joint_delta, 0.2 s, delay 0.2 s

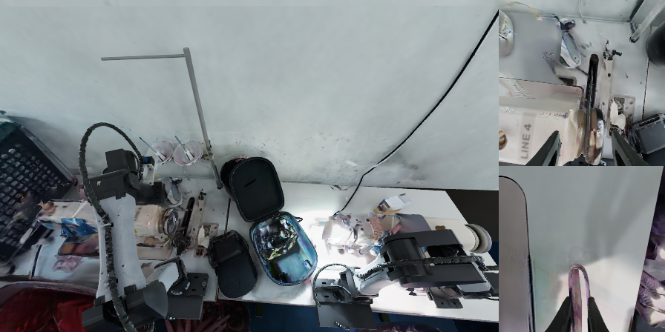R joints -90 88 46 -34 -2 -1, 6 -577 35, 4 -24 -97, -100 -2 -3, 16. L joints 23 61 78 -80 7 14, 208 351 272, 46 6 -89, 12 -99 0, 49. Camera -130 22 830, 65 4 -76, 4 -100 -1

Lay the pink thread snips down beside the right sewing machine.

R512524480600527536494 L500500500500500500501
